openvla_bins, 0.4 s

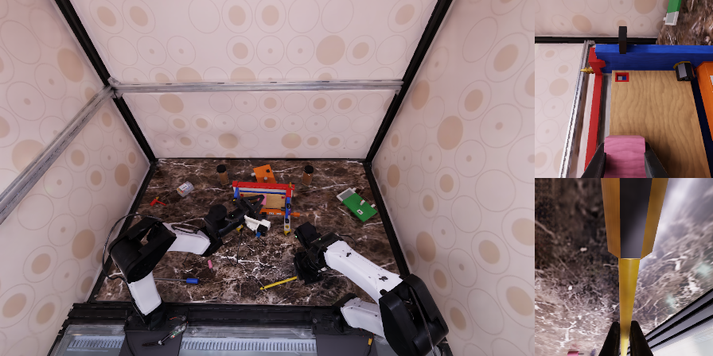R 113 345 803, -26 67 70, 28 74 -61, 8. L -24 84 847, 76 -51 40, 2 64 77, 30. Camera 885, -1 -64 -77

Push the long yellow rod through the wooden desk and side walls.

147 94 134 128 136 139 0 128 128 128 128 128 128 0
